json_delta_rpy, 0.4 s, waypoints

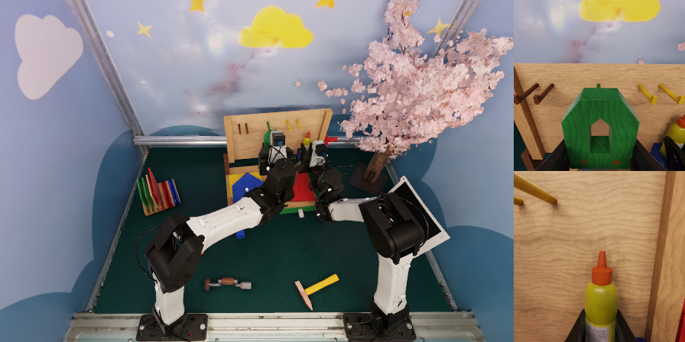R 517 -119 256, 95 22 24, 23 -97 -1, 26. L 434 11 340, 99 11 0, 11 -99 1, 52. Camera -124 68 897, 63 -1 -77, -1 -100 1

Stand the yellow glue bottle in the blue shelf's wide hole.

{"right": {"position": {"x": -0.9, "y": -1.9, "z": 9.9}, "rotation": {"roll": 0.0, "pitch": 0.4, "yaw": 0.2}, "grip": 0.00}, "left": {"position": {"x": -0.3, "y": 0.3, "z": -0.2}, "rotation": {"roll": 0.0, "pitch": 0.4, "yaw": -0.3}, "grip": 0.11}}
